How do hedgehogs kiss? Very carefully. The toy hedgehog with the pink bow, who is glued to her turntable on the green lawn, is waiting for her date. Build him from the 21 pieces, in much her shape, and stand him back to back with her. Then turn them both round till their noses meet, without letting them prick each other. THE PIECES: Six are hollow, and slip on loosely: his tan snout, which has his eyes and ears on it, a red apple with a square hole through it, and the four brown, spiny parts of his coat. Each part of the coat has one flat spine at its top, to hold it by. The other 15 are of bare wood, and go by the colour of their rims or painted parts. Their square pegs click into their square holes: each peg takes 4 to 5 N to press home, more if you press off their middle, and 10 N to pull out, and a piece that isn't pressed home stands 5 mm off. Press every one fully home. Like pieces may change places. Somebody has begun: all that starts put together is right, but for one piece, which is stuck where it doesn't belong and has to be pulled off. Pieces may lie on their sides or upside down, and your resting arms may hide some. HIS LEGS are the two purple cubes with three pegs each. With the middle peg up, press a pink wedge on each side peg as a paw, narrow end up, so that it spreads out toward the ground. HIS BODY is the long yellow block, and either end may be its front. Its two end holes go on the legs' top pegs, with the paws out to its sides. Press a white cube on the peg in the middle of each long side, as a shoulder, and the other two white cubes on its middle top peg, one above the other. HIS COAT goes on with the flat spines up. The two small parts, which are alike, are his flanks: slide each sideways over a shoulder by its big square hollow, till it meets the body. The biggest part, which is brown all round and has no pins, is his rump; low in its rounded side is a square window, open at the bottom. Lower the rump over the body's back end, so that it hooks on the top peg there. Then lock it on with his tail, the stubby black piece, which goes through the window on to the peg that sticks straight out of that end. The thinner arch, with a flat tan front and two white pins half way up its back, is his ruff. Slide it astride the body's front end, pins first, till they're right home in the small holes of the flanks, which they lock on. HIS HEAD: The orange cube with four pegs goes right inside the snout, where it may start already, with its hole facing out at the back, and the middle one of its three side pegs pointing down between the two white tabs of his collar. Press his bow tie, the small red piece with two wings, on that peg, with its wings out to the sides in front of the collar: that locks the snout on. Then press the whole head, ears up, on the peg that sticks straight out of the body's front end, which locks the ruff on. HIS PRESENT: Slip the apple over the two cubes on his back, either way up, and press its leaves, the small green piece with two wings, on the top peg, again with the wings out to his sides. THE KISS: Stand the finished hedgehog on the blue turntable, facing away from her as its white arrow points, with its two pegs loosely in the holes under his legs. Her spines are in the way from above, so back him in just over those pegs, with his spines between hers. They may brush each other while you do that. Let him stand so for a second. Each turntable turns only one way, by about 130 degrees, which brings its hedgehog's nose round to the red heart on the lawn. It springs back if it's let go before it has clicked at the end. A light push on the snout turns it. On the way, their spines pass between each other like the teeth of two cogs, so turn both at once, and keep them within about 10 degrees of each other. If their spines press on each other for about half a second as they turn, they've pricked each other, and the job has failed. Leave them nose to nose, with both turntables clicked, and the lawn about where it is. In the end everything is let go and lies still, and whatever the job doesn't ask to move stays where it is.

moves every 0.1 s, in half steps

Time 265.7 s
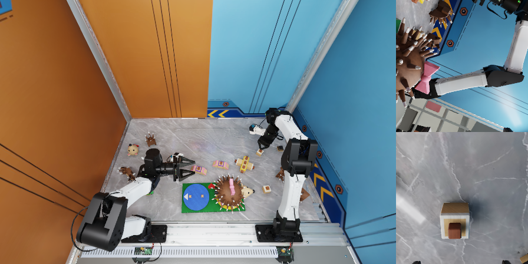C549 R596702395498600502566499575060 L494671342599509509504409542056

R496516488494502497500
R497508492
R497506490
R497504490
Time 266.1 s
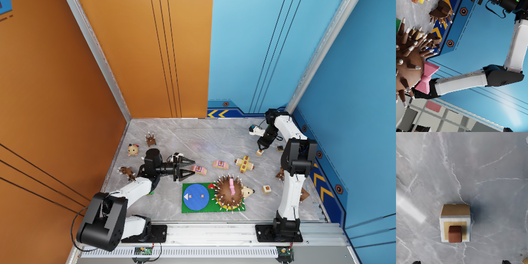C549 R596703395499600502566499575060 L494671342599509509504409542056

R497502490
R497502490
R497502490
R497502490
R497502490
R497502490
R497502490
R499500490
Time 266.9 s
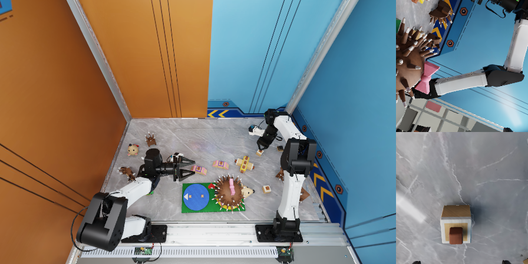C549 R595703395499600502567499575060 L494671342599509509504409542056

R501500490
R501500490
R499522490
R499540490
R499550492
R500544500
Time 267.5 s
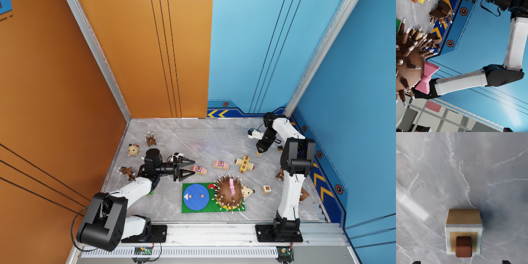C549 R595709392499600498567502575060 L494671342599509509504409542056

R499532506
R499524508
R499518506
R499518504
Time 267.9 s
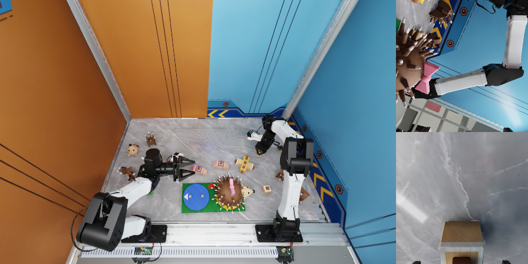C549 R595714393499600500567501575060 L494671342599509509504409542056

R500518502
R500520502
R500520500
R500514500
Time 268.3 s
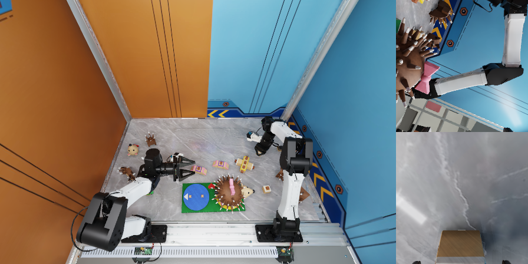C549 R595717393499600500567501575060 L494671342599509509504409542056

R500508500
hold
hold
hold
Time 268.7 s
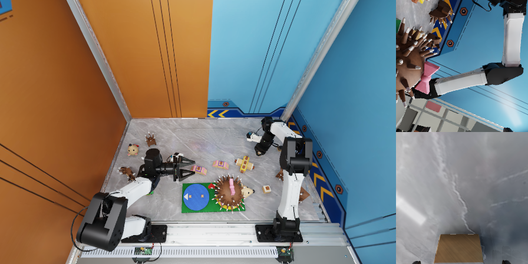C549 R595717394499600500567500575060 L494671342599509509504409542056

hold
R500500498500502498460
R500500498500502498460
R500500498500500500460
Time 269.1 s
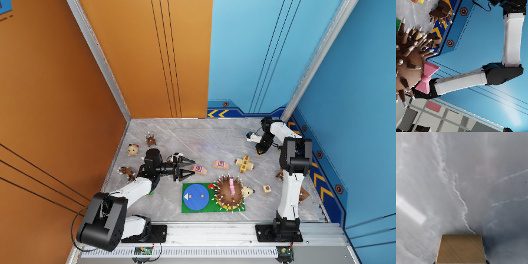C549 R595717393500600500567500574031 L494671342599509509504409542056

R500498498500500500471
R500498498500500500471
R500500498500500500471
R500458498
R500416500502498502490
R477390483502490502490
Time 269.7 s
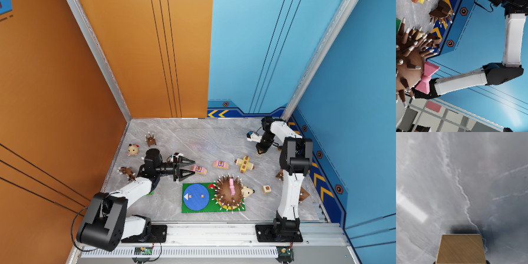C549 R595714393500600499567501574031 L494671342599509509504409542056

R457376467504480501490
R434396446502476502490
R425412437502474502490
R431438437502478502490
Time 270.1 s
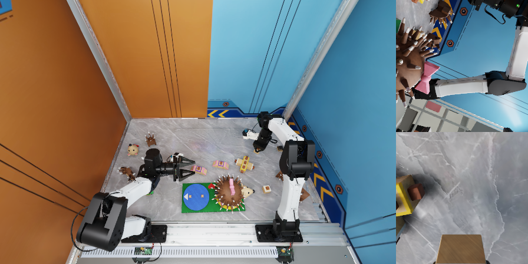C549 R585703387500600500559500581031 L494671342599509509504409542056

R435454438500480502490
R438458444502480502490
R439454452504482501490
R459456467506488503490
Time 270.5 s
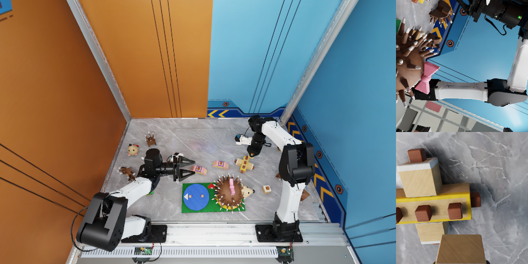C549 R574700379501600497549502587031 L494671342599509509504409542056

R468466474506490503490
R474478473506492503490
R472486473506492503490
R469484480508490503490
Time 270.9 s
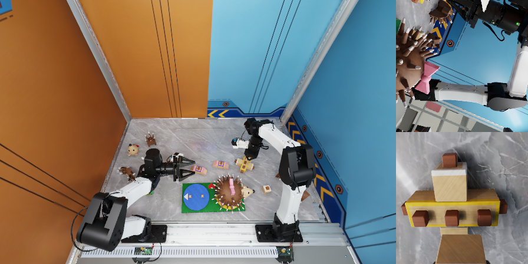C549 R571701374501600495545503589031 L494671342599509509504409542056

R475476493511492505490
R488478502511496505490
R497482506511500505490
R499488506511500505490
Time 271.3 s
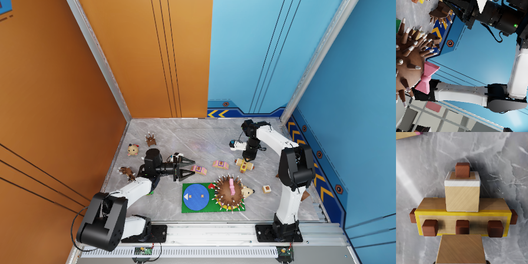C549 R568703372501600496542503591031 L494671342599509509504409542056

R499488506511500505490
R499490506511500505490
R497486508511500505490
R497482508511500505490
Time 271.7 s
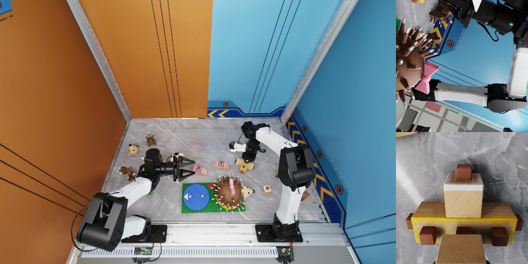C549 R568706372501600496542503591031 L494671342599509509504409542056

R497476508511500505490
R499474506509500505490
R499474504508500503490
R499474504508500503490
R499472504508500503490
R499472504506500503490
R499474504506500503490
R499472504506500503490
R499472504506500503490
R499472504506500503490
R499472504506500503490
R499472504506500503490
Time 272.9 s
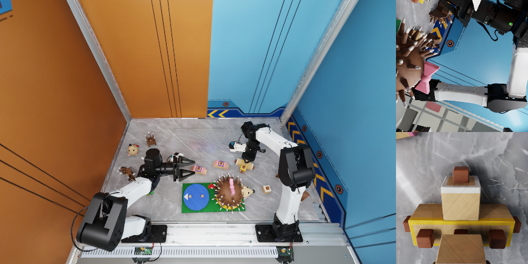C549 R568706373501600497542502591031 L494671342599509509504409542056

R499474504506500503490
R499476504506500503490
R499484504
R498490502
